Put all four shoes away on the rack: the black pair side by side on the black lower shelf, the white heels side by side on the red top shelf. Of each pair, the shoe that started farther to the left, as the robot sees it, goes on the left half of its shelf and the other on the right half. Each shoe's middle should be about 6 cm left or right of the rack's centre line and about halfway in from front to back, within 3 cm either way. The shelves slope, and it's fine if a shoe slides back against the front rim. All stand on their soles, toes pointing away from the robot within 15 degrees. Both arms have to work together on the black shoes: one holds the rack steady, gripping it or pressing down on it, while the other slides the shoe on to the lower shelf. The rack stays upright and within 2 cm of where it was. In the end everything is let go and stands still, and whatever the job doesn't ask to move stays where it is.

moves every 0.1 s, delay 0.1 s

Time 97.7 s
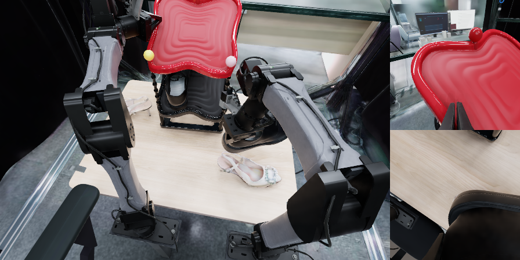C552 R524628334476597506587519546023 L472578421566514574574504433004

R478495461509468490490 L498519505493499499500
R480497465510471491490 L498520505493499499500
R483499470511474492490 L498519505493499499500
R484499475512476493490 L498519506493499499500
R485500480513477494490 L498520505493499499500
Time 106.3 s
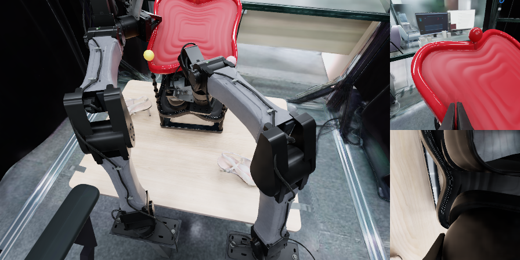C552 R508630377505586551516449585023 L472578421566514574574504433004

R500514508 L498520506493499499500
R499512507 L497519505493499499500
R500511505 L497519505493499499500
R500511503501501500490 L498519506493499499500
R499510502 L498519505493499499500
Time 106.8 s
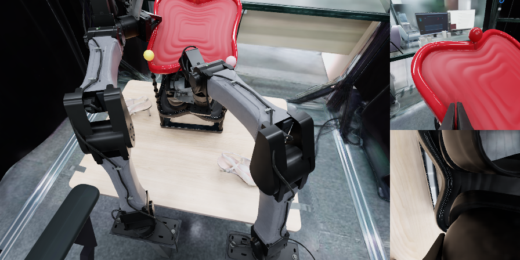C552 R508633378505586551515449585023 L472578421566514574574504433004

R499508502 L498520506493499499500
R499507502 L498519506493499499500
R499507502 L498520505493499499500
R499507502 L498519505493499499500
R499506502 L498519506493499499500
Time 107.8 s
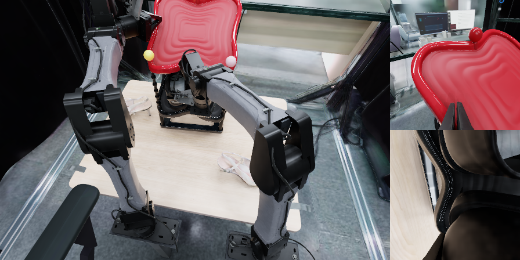C552 R508634379506585552516448584023 L472578421566514574574504433004

L498520506493499499500
L498520506493499499500
R500501500 L497520506493499499500
R499501500500500501490 L498520505493499499500
R499503501 L498520505493499499500
R499505502 L498520506493499499500
R499506502501500501514 L497520506493499499500
R499506502502500501506 L498520506493499499500
R499504502503500501525 L498519506493499499500
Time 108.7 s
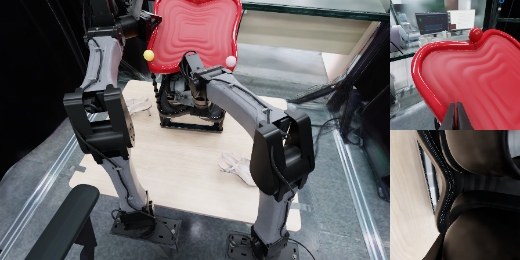C552 R508635381506584554517445582032 L472578421566514574574504433004

R499505496501499500517 L498520506493499499500
R498510486497497499527 L497520506493499499500
R498506486498497499518 L498519505493499499500
R497499486502497499509 L498519505494499499500
R496493486506498498500 L499519505494500499500
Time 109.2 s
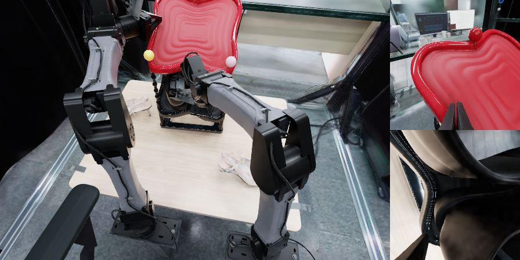C552 R509636385508578561519438576065 L472578421566514574574504433004

R496488481511498498500 L498518504492499499500
R496484479515498497500 L499517503490499498500
R498485472516498497500 L499509503489500498500
R498484470517498496500 L499501502488500498500
R501489464511499497500 L499489500490500500500
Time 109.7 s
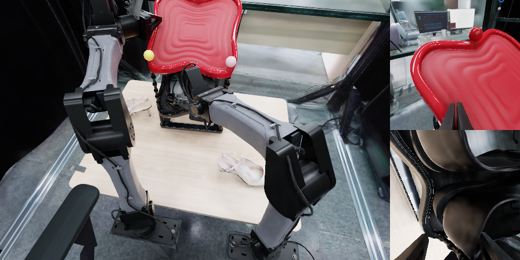C552 R508630378510563577519423561065 L472578421566517573574499433004

R504494460506500498500 L501478497494500502500
R516498458499504502500 L506475486499503506500
R527503455494507506500 L511471474504505510500
R543505455490512511509 L518476457507508515515
R555510452485515513509 L525479444510510518515
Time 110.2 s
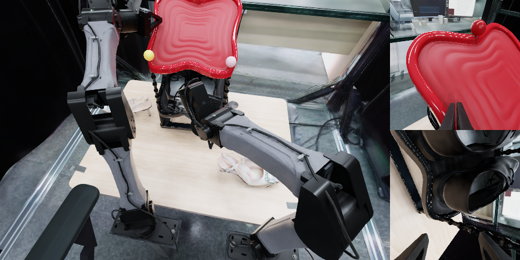C552 R513623366511555583528418550069 L473579419567530568573493432011

R564514451483518515510 L532483431511513520519
R564518449481518517505 L534487423511514520512
R559522446480517519507 L533488422513515520518
R555523445479517520505 L532492424513515520512
R551524444479517521508 L531497428513516519517
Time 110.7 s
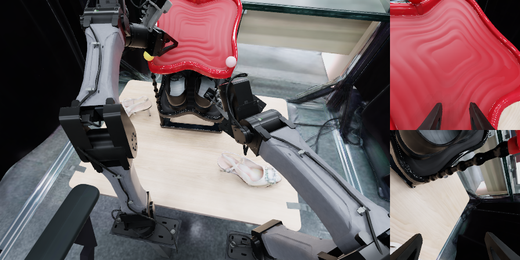C552 R542616355524560576560429537083 L486586393570547554560503420042

R548523443480516522506 L529501431512516519511
R545519443482516523507 L528507436511517518517
R541514444484516524500 L527511440511518517512
R537509446487517525500 L525518448510519516518
R534505448489517526500 L524524454509520515512
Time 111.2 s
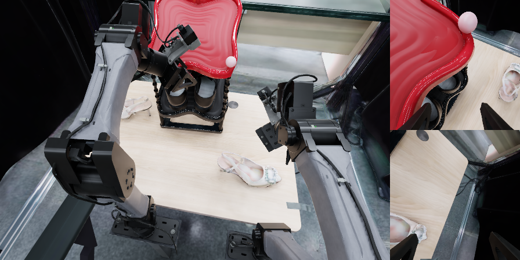C552 R570616340535571561583447515092 L499599368569563536538511408069

R528505452491516525500 L523529462508521514517
R522505457493514523500 L523533467507522513512
R510508468494508519500 L522535471507522512511
R503510478494504516500 L522537474506522511505
R490512487494498514500 L522539476505522510500
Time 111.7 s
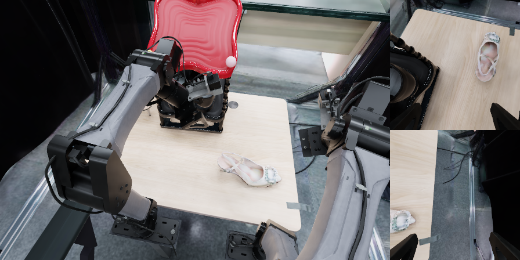C552 R591613326543576549590460484092 L509622351561579509508505400091

R482512492494494512500 L523541480505522508500
R478512494495492511500 L523539485504521506500
R478512494495492511500 L523535490504519504500
R479511494495492511500 L521520497506514501500
R479511494495492510500 L518509500506510498500
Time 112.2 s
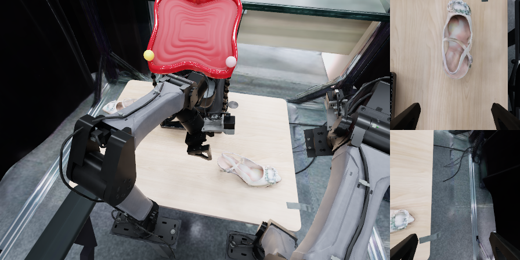C552 R591613326541577548591462484092 L514644338547587484482491402091

R481511494495493510500 L514497506508506495500
R484511494496495508500 L512491510509503494500
R488509495496497507500 L511488512509502493500
R492506496497498504500 L512487512509502493500
R495504497498499502500 L511487512509502493500
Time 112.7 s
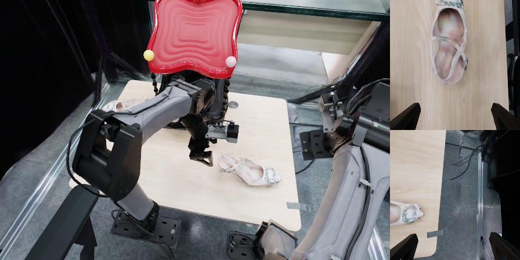C552 R586615325532582547594468491092 L515646337545588482479491403091

R498502498 L511487512509502493500
L510487510508502494500
L508488508506502495500
L506488505505501496500
L505489504504500496500
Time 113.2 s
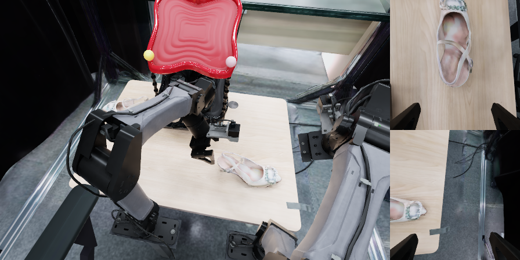C552 R586616324531583547595469492092 L517646339547587485478496403091

L504489503503500497500
L503492502
L502496501
hold
L500500498
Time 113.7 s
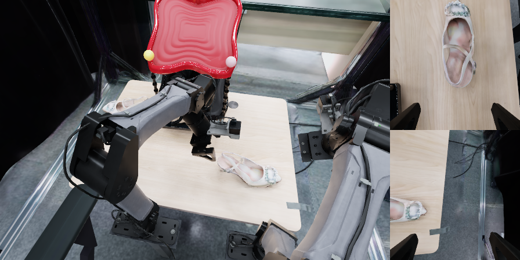C552 R586616324531583547595469492092 L518643340549586489477500403091

L500500498
L500500498
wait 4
L504504501500499499500
L508507503501498499500
L514516501
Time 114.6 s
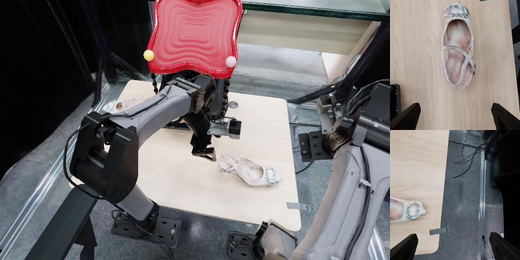C552 R586615324531583547595469492092 L519643340550586489477501403091

L517526499501497499500
L518538496499497500500
L518544496499496501500
L519545499499496502500
L518547500499496503500
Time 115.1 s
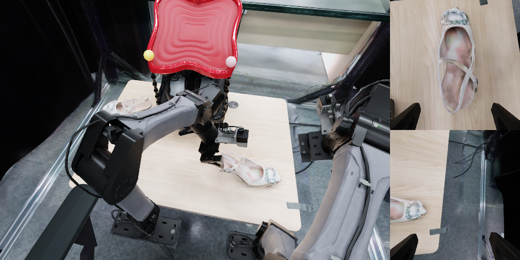C552 R586616324531583547595469492092 L527651337552584489475503403091

L514545500499496504500
L509542499499496504500
L503534499499497505500
L498529499499497506500
L495523500499497506500
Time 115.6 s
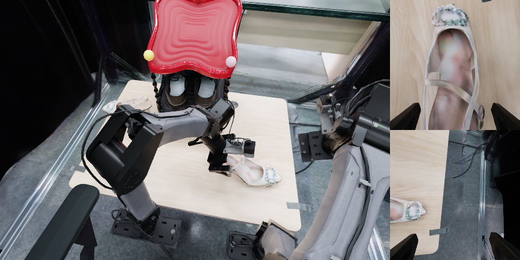C552 R586616324531582547595469492092 L533660335553584486474501404091

L492521499499497506500
L491521499498497506460
L491521499498497507460
L491520500498497507460
L491520499498497507460
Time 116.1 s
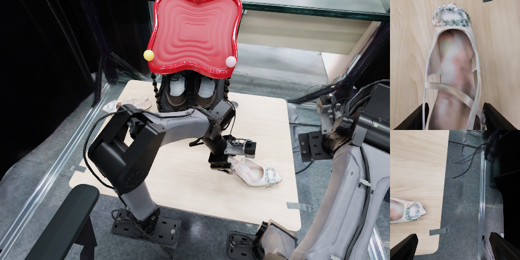C552 R586616324531582547595469492092 L533661335553584487474501403069

L491520499498497506460
L491519499498497506460
L489516497498497507490
L487514495497497508490
L486505495497498508490
L485496494496498508490
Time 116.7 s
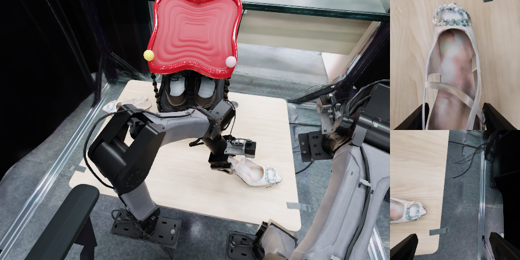C552 R586616324531582547595469492092 L533661335553584487475500403069

L487486497498498507490
L488477498499498506490
L493475501501498503490
L498474504503498500490
L500478505503499498490
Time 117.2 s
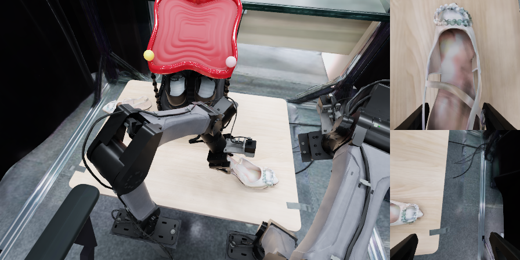C552 R586616324531582547595469492092 L531657334548587485476497403068

L501483505503499498490
L500486504
L500487503
L501487504502499498490
L501487504503499498490
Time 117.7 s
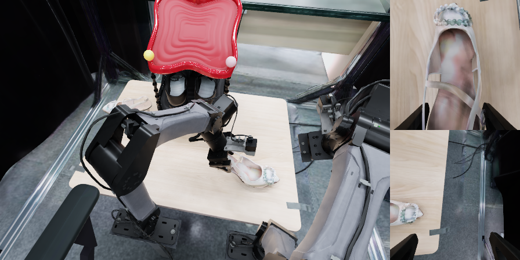C552 R586616324531582547595469492092 L531656334548587485476497403068

L502488504503499498490
L501491503
L500497501
hold
hold
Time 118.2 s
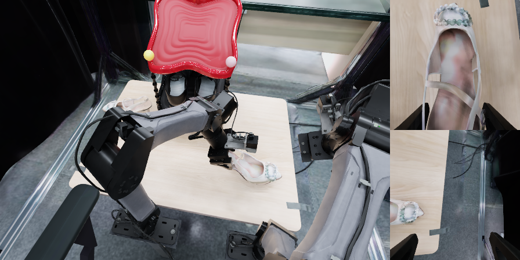C552 R586616324531582547595469492092 L531653335549586488476500403068

hold
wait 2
L497496501498495502490
L495491502498491503490
L494474507499484503490
L495458512502478502490
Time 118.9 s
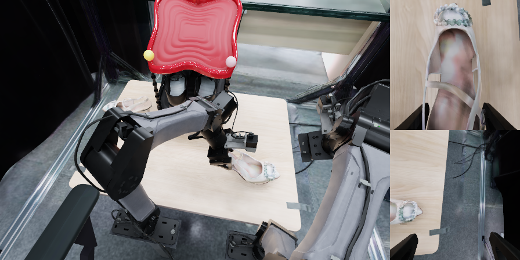C552 R586616324531582547595469492092 L530652335547588489483497402068

L497440517505473499490
L498431520507469498490
L497429521507467498490
L498430522507466498490
L498431523507465497490
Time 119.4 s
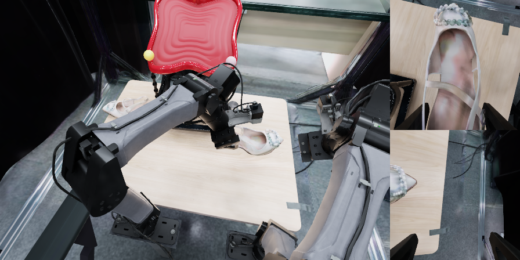C552 R586616324531582547595469492092 L530624343551585515518507402068

L497431524508465495490
L496430528510464494490
L497431531511464493490
L499435536511463491490
L500440540511463490490
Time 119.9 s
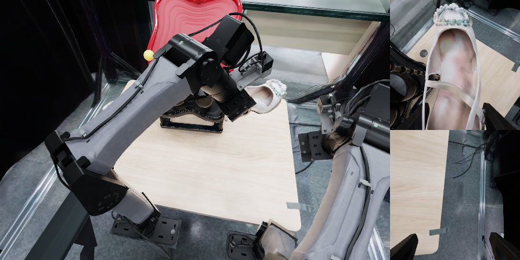C552 R586616324531582547595469492092 L530592349550575544554513417068

L496446546512463489490
L492448550513462488490
L485456555514462486490
L478461560514461485490
L470472564514462486490
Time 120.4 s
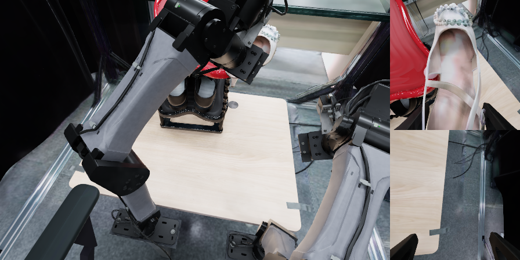C552 R586616324531582547595469492092 L527574361538563568583509445068

L465474571515461485490
L467480570515466487490
L474484569515471488490
L486492561513479491490
L494499554511485495490
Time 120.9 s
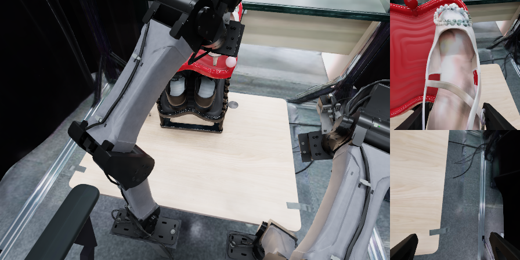C552 R586616324531582547595469492092 L513570379517554582598502478068

L501503543508490498490
L502503536507492499490
L502499530508493499490
L502495526509494498490
L502493524509494498490
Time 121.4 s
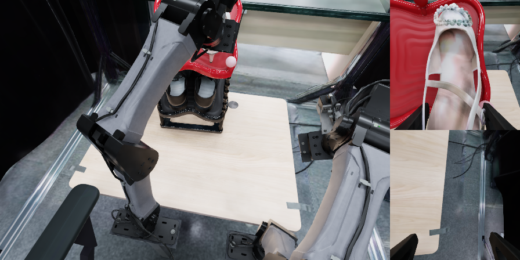C552 R586616324531582547595469492092 L512574384514555582598502482068

L502492523509494498490
L501491522509494498490
L501491522509494498490
L501492521508494498490
L502493518507496498490
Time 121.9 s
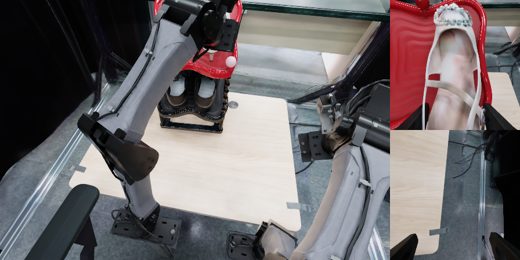C552 R586616324531582547595469492092 L512574387511553584599503485068

L503492512506497498490
L503490507505499497490
L502490503504500498490
L502493501503500498490
L501496500
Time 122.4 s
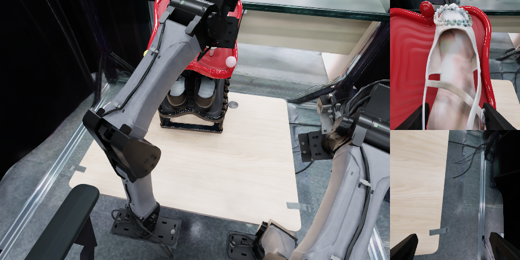C552 R586616324531582547595469492092 L512573390509549587599502488068

L501498499
L501499498
L500500497
L500500497
L500500497
L500500497
L500500498
L500500498
L499500498
L499500498
L499500498
L499500498
L500500500500501500490
L501500501501501499490
L501504502
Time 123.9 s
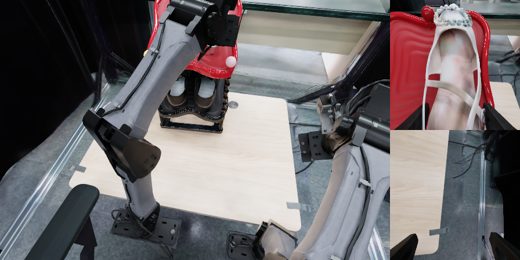C552 R586616324531582547595469492092 L512572391509548587599502488068

L502506503
L501505504503501498490
L500501503504501496490
L499501503503501497490
L499504503
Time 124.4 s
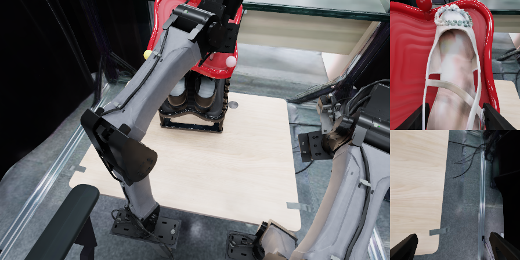C552 R586616324531582547595469492092 L513577391509549587599502488068

L498505502500501500525
L498507501499501501528
L496505496498500502524
L494506490496500503500
L491503479495499503500
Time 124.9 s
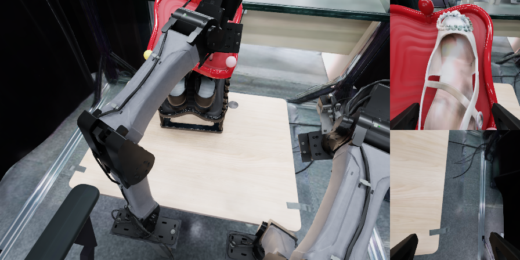C552 R586616324531582547595469492092 L513576392510546588599500489091

L489500470495499504500
L486496460494498504500
L487493453493499505500
L487493451493499504500
L485493452492498502500
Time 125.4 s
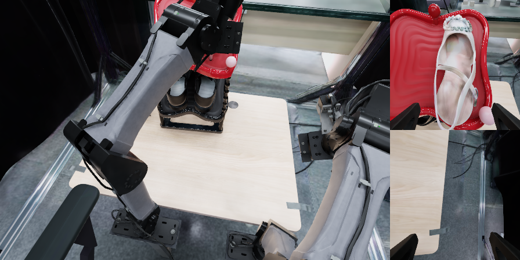C552 R586616324531582547595469492092 L511569380510545589599499490091

L478504458489496499500
L472512464486495496500
L459528474482491493500
L453539480478489490500
L445552486475485488500
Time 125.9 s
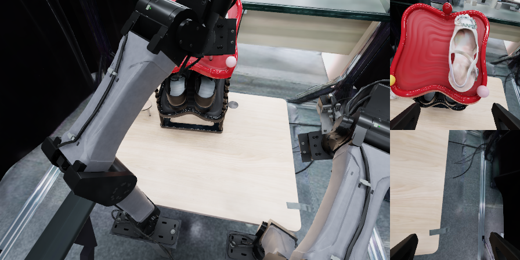C552 R586616324531582547595469492092 L500567369507550586599487499091

L447560487472485486500
L450563488471485485500
L451563487471485484500
L453562487472485482500
L454561486473484481500
